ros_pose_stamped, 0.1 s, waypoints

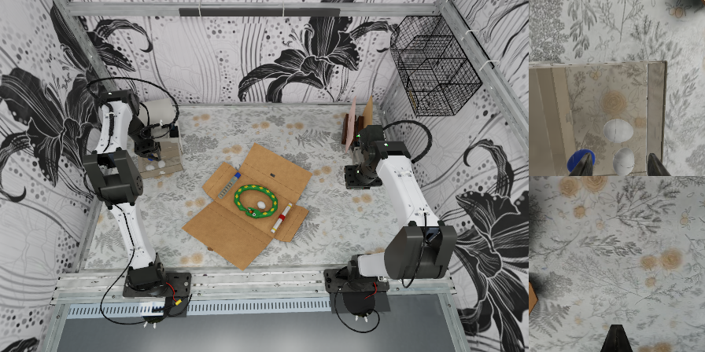R 264 -310 153, 17 0 -98, 0 -100 0, 0. L 413 343 126, -4 -22 -97, -97 -21 9, 40. Camera -151 1 936, 50 -3 -87, -3 -100 2
right_pose: {position: {x: 0.2641, y: -0.3101, z: 0.1530}, orientation: {x: 0.996, y: 0.001, z: 0.087, w: 0.001}}
right_gripper: {position: 0.0000}
left_pose: {position: {x: 0.4132, y: 0.3427, z: 0.1261}, orientation: {x: 0.777, y: -0.619, z: 0.053, w: 0.099}}
left_gripper: {position: 0.0404}

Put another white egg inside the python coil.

right_pose: {position: {x: 0.2636, y: -0.3102, z: 0.1527}, orientation: {x: 0.996, y: 0.000, z: 0.086, w: 0.003}}
left_pose: {position: {x: 0.4114, y: 0.3499, z: 0.1288}, orientation: {x: 0.783, y: -0.615, z: 0.040, w: 0.090}}
left_gripper: {position: 0.0409}
